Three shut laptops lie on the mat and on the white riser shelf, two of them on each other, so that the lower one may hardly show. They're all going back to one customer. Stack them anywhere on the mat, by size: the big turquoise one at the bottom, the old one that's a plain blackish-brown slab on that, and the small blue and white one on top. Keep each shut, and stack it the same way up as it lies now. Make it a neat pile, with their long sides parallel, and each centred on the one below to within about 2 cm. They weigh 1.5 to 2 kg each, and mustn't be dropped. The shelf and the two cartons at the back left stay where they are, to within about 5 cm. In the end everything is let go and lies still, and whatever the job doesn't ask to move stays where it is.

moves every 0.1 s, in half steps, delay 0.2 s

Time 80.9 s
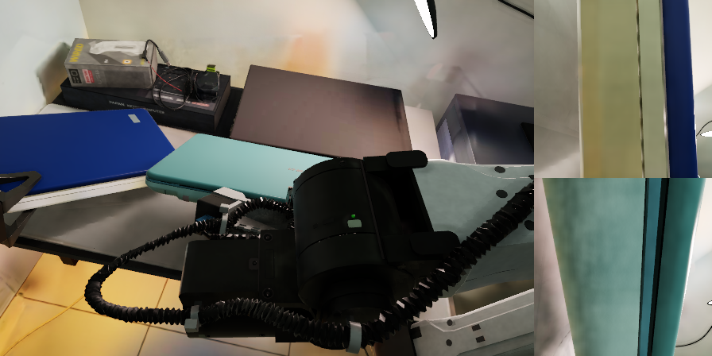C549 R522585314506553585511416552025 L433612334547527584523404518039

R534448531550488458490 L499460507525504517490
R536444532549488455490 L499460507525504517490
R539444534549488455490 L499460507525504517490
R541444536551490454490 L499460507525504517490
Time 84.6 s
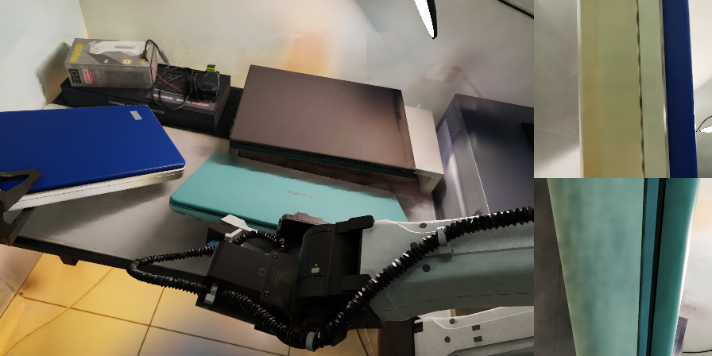C549 R525609324511548587511412547025 L434611334548525584525404515039

R547472525540512473490 L500478503514502509490
R549492519528508472490 L500478503514502509490
R550508512520506470490 L500478503514502509490
R551508510517506470490 L500478503514502509490
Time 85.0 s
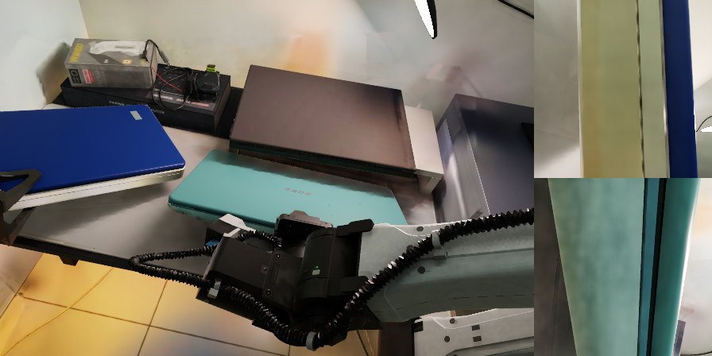C549 R524610326510546588510411545025 L434611334548525584525404514039

R552518506508506471490 L500478503514502509490
R553526502504504470490 L500478503514502509490
R554534497498502470490 L500478503514502509490
R552540496497502469490 L500480503514502509490
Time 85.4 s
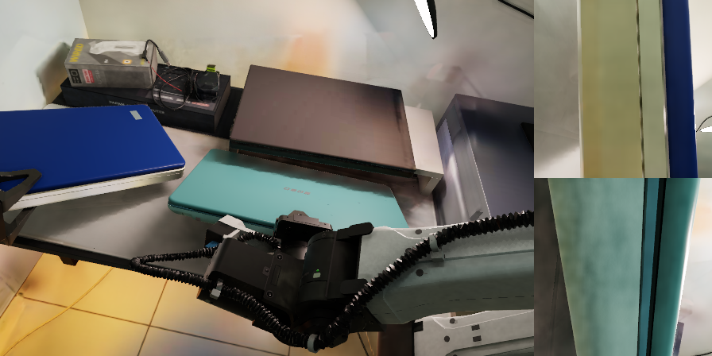C549 R524611326510545589510411544025 L434611334548525584525404514039

R553540495494502469490 L499482504512502507490
R552546493491502470490 L498482506512502507490
R553552492488500470490 L498480506514502509490
R553554489487500469490 L498480506514502509490
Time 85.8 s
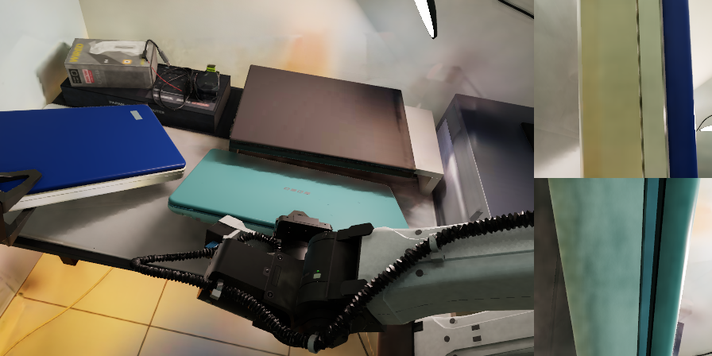C549 R524611326510545589509411544025 L434611333548525584525404514039

R552554490487500469490 L497480507514502509490
R552552490488500470490 L497480507514502509490
R552550490488500470490 L497480507514502509490
R550550492488500470490 L497480507514502509490
R549548491489500473490 L497480507514502509490
R549548491489500473490 L497480507514502509490
R548548492489500473490 L497478507514502509490
R548546492489500473490 L497480507514502509490
R548546492489500473490 L497480507514502509490
R548546492489500473490 L497478507514502509490
R548546492489500473490 L497480507514502509490
R548546492489500473490 L497478507514502509490
R548546492489500473490 L497478507514502509490
R548546492489500473490 L497478507514502509490
R548546492489500473490 L497480507514502509490
R548546492489500473490 L497478507514502509490
R550552489490502471539 L497482507512502507490
R553556489491504467539 L498484506511502506490
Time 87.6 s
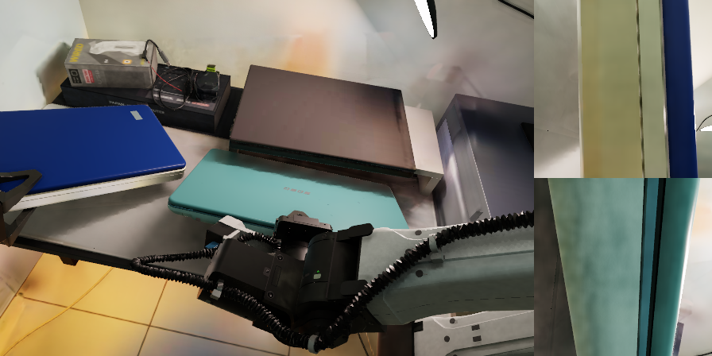C549 R524611326510545589509411544028 L434611333548525584525404514039

R557568484491508464531 L498486506509500505490
R560572480492510462500 L498488506509500505490
R563570479493512464500 L499490504507500503490
R566562479495514465500 L499492504506502505490
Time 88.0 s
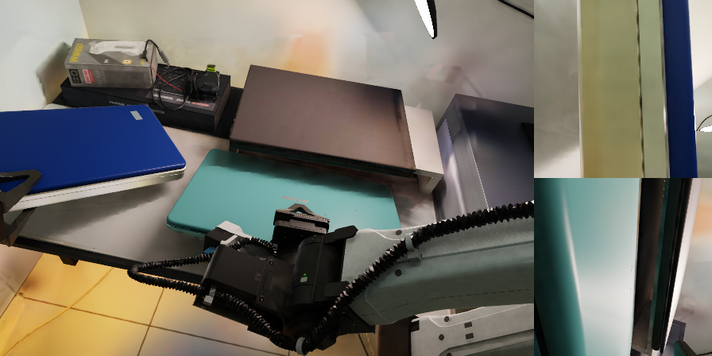C549 R524616325513546588507411546063 L434611333548525584524404515039

R572572468484512466500 L499490504506502505490
R577582459471512469500 L499490504508502506490
R579568463471512469500 L498488506508502506490
R580554465475510467500 L497486507509502508490
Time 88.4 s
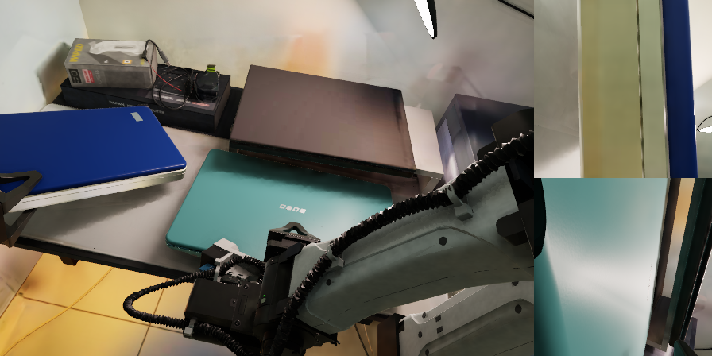C549 R524625322517548586509413548063 L434611333548526584523404516039

R580544465481510464500 L497486507509502508490
R580530459483514460500 L497484507509502508490
R583526452484520459500 L497484507511502509490
R585520443483526460500 L497484507511502509490
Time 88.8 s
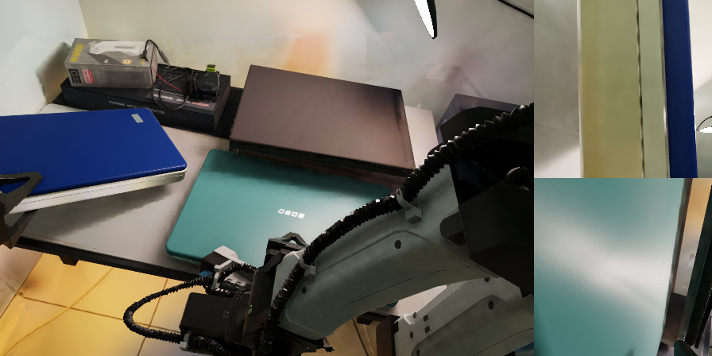C549 R523626321519548586511412547063 L434611333549526584523404516039

R596514439483532458500 L497484507511502509490
R606508439484536456500 L497484507511502509490
R612504439485540455500 L497482507511502509490
R613500440487544453500 L497482507511502509490
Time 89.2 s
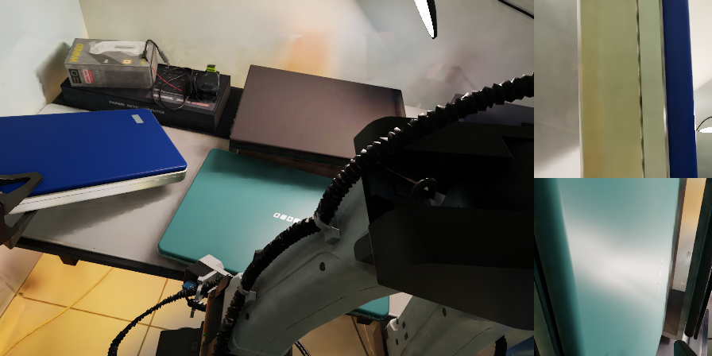C549 R519626315521546586514411544063 L434612333549526583523404517039

R616496440488546451500 L495482509511502509490
R619478449490542448500 L495482509511502509490
R627462459491538444500 L495482509512502510490
R628448473490530443500 L495482509512502510490
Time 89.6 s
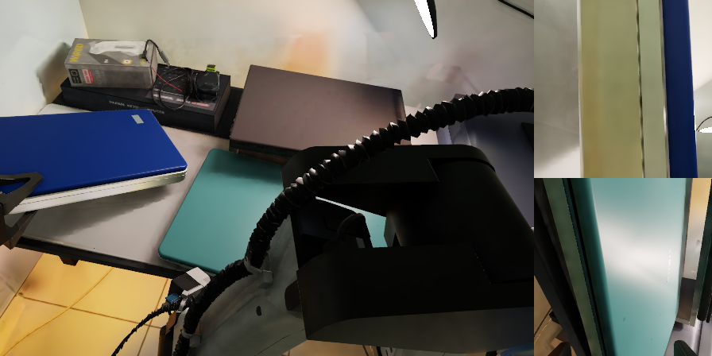C549 R515627307525549583524414544063 L434612333549526583523404517039

R628442483491524441500 L495482509512502510490
R625442489490520443500 L495482509512502510490
R620446492490520443500 L495482509512502510490
R617454492488518441500 L495482509512502510490
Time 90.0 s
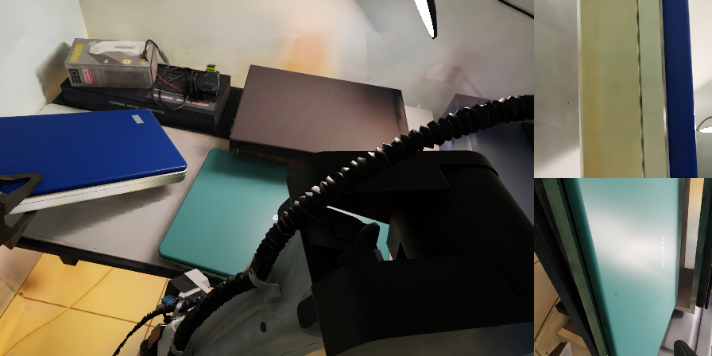C549 R516622306526550583525414544063 L434612333549526583523404517039

R616466491490518440500 L495482509512502510490
R614470493490518440500 L495482509511502509490
R613470491490516440500 L495482509512502507490
R610468492488516441500 L495482509512500507490
